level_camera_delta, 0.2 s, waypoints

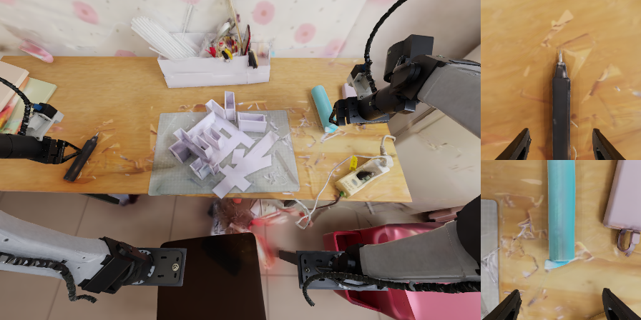R 299 453 328, -7 93 36, 99 3 10, 82. L -512 499 256, 12 91 40, 97 -2 -25, 63. Camera 1291, -1 92 40, 100 1 0

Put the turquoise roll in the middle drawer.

R498513525505501497501 L500500500500500500501
